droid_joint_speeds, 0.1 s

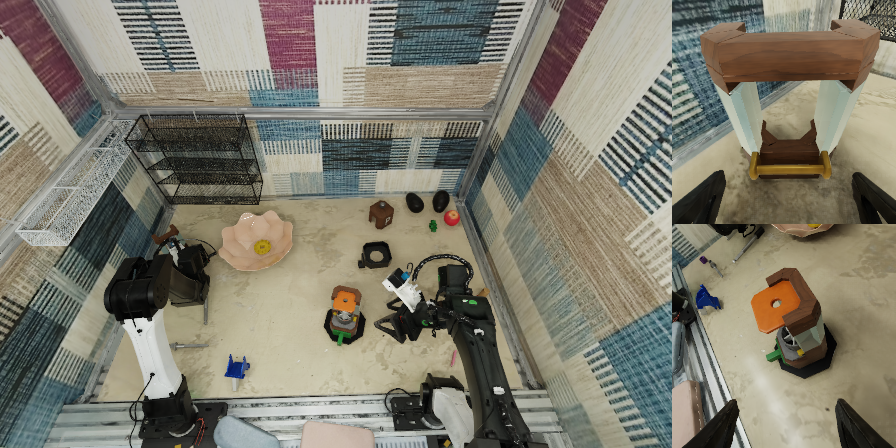R joints -6 52 43 -62 -50 -42, 181 -193 167, 28 74 -61, 76 -56 -33, 70. L joints 5 123 47 56 -34 -10, 469 444 32, 72 63 -29, 66 -75 -3, 90. Camera -132 -73 893, 64 -1 -77, -3 -100 -1

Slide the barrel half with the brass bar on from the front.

[0.00, 0.00, 0.00, 0.00, 0.00, 0.00, 0.25, 0.00, -0.01, -0.01, -0.01, 0.02, 0.02, 0.02]
